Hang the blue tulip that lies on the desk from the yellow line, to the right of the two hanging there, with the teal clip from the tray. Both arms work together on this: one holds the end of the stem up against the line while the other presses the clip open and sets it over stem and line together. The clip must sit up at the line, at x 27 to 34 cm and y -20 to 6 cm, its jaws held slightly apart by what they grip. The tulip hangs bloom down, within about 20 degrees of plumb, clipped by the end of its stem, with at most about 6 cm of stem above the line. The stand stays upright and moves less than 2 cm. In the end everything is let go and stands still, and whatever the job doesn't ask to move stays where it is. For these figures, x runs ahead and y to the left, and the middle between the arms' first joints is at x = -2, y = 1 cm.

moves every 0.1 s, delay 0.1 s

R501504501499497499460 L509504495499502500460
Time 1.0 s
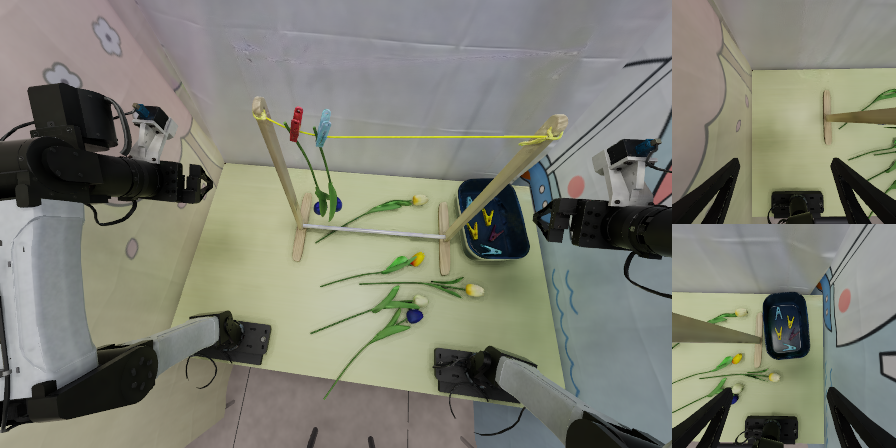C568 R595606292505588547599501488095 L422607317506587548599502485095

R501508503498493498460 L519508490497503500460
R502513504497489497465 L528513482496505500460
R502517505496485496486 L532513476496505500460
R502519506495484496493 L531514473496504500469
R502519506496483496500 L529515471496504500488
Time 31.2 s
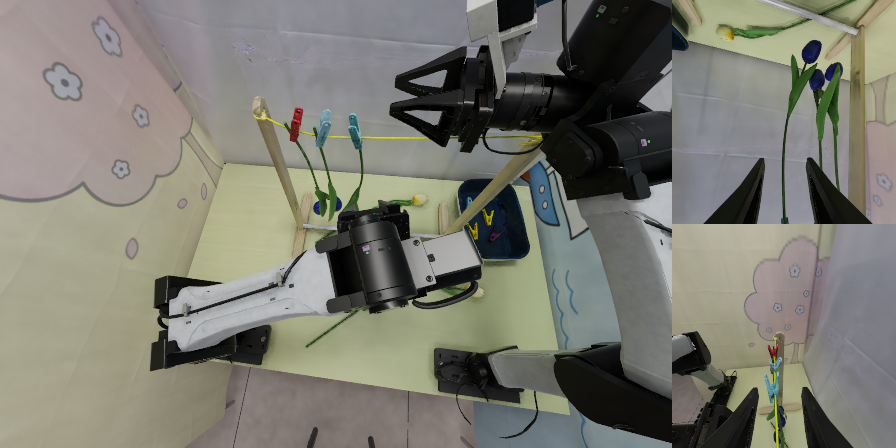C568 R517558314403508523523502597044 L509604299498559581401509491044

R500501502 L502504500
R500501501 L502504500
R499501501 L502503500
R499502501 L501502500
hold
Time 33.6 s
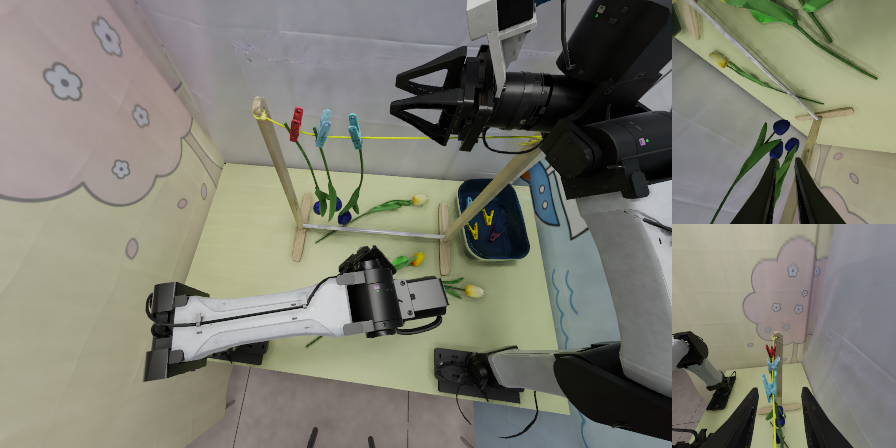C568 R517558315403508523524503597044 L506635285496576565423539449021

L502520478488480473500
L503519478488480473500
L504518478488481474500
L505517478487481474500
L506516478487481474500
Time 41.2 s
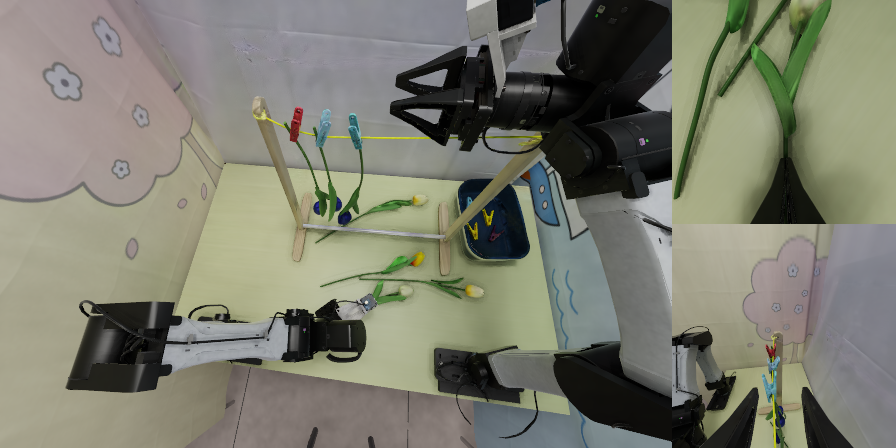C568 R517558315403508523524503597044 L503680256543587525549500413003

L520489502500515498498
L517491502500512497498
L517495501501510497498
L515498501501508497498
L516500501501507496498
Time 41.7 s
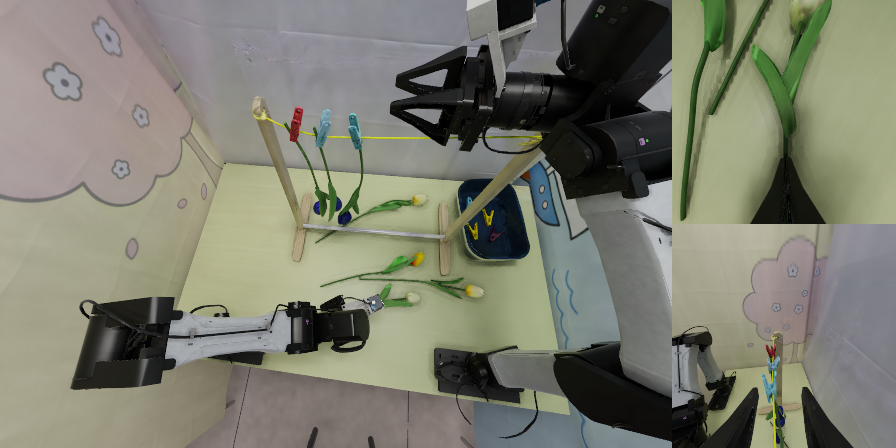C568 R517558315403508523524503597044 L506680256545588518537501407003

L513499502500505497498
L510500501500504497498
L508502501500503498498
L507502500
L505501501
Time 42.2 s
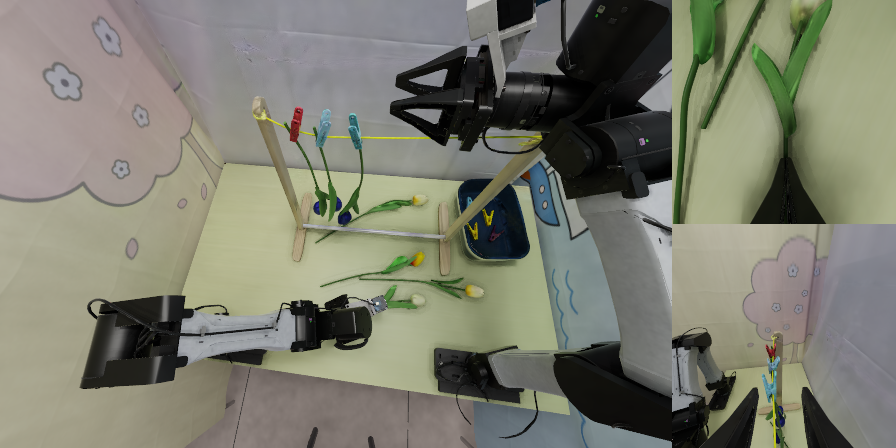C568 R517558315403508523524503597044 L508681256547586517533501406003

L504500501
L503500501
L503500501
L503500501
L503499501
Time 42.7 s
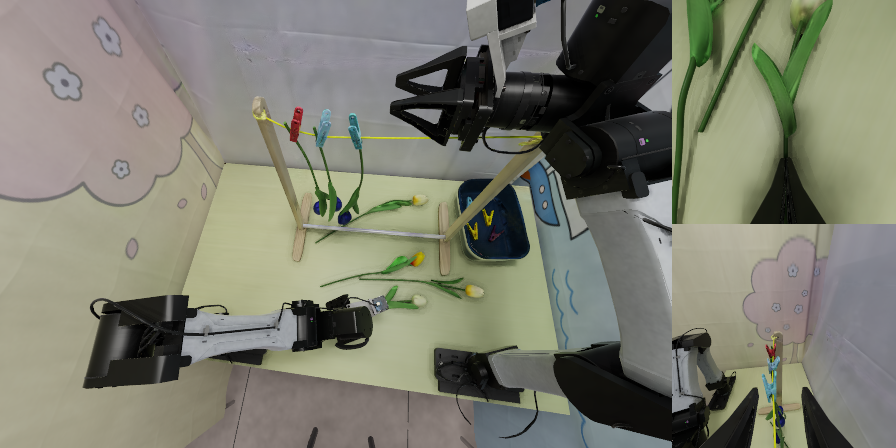C568 R517558315403508523524503597044 L509681256548586517533500406003

L502499500
hold
hold
L501499500500500500528
L501498500500500500528
L501496501500499500519
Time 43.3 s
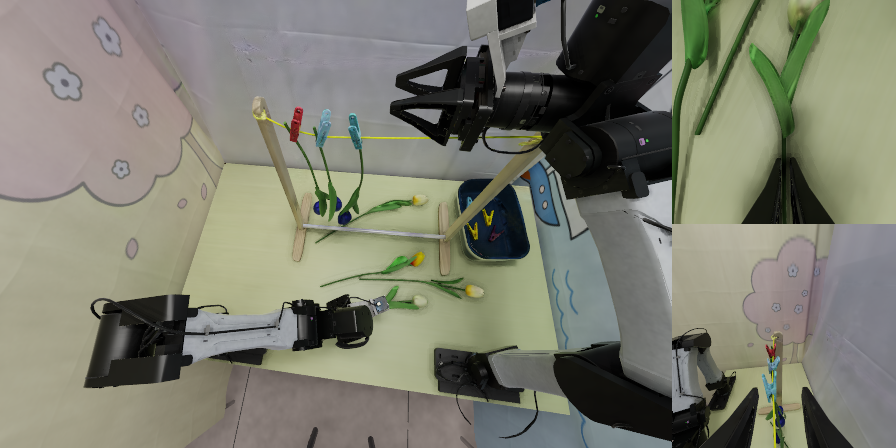C568 R517558315403508523524503597044 L510681256548586516531499405020

L500493501
L500483501
L500473501
L499461502
L497453502501499497500
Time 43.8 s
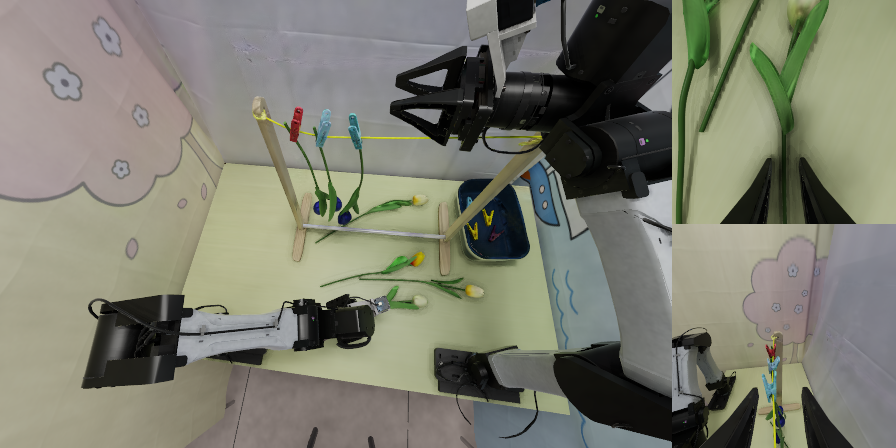C568 R517558315403508523524503597045 L509678256546587515531500405030

L491452502
L485455503
L483464503
L484471502
L488483500
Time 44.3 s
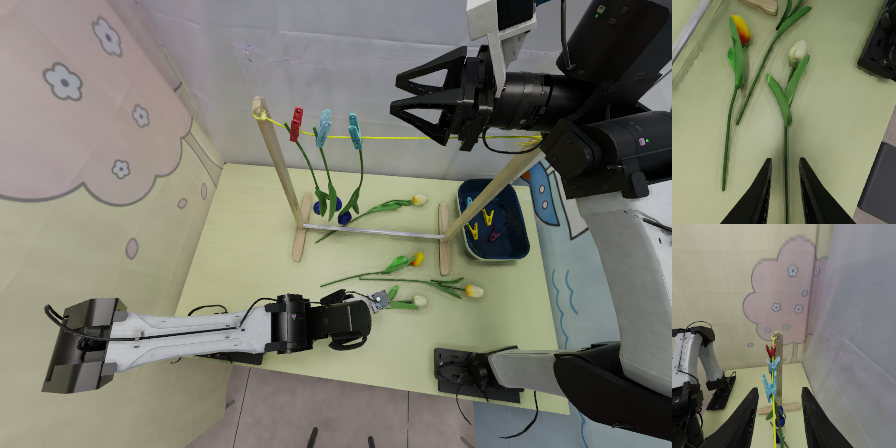C568 R517558315403508523524503597045 L507662257549586516532499405030

L492489500
L496492500
L499490501
L501489501500500497500
L502489501500500496500
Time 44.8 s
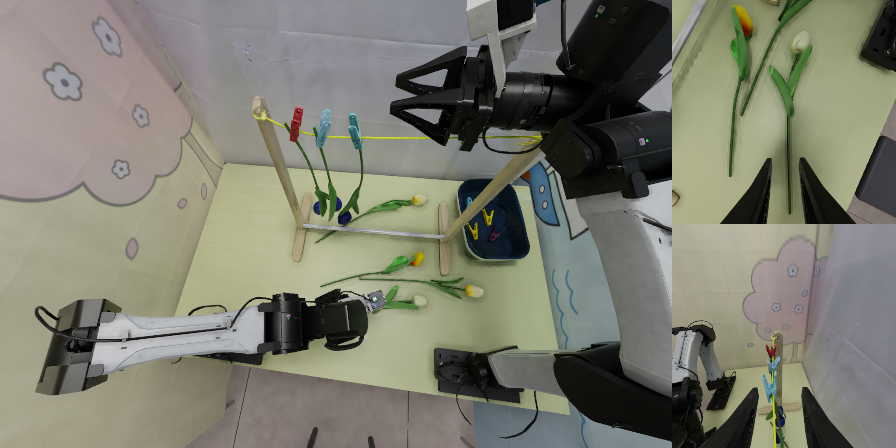C568 R517558315403508523524503597045 L504661257546588516532500405030

L503490501500500496500
L503493501
L502496501
hold
hold
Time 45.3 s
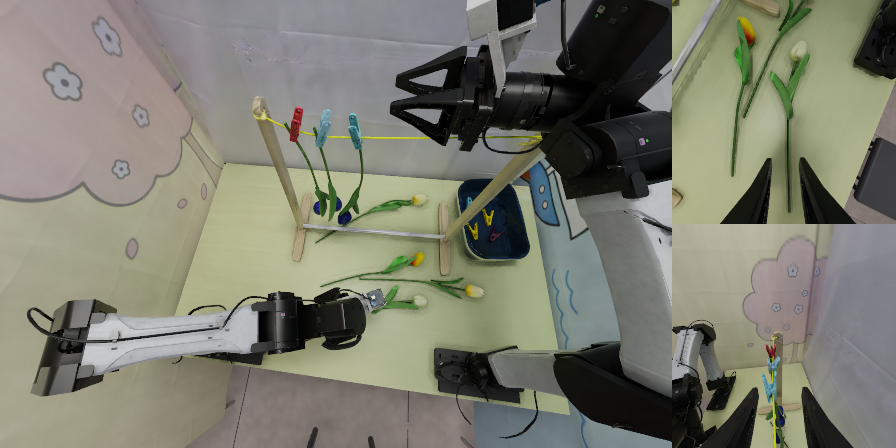C568 R517558315403508523524503597045 L505659257548586516532499405030

hold
hold
hold
hold
hold
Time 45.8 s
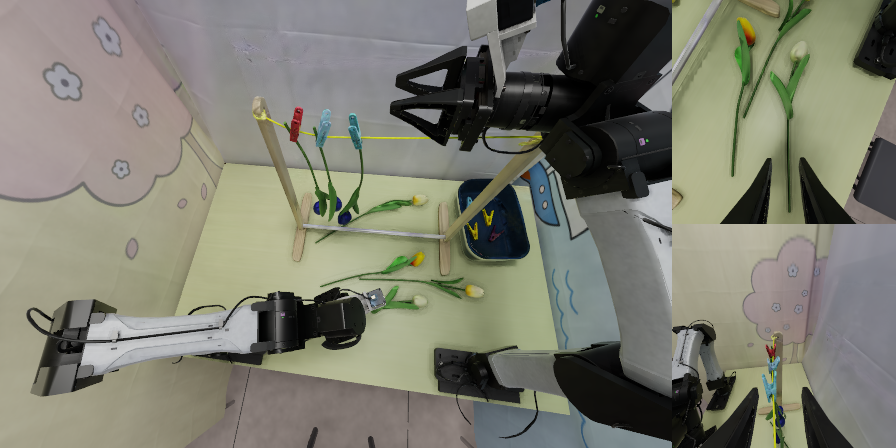C568 R517558315403508523524503597045 L505658257548586515532499405030

hold
hold
hold
hold
hold
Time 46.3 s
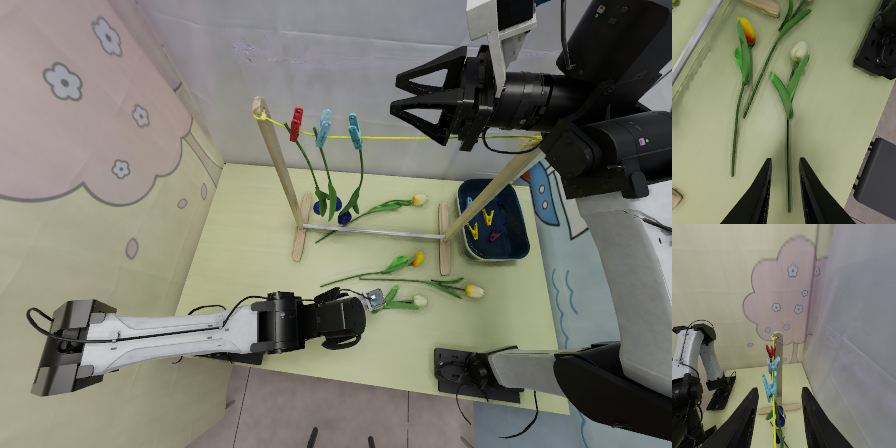C568 R517558315403508523524503597045 L505658257548586515532499405030

done
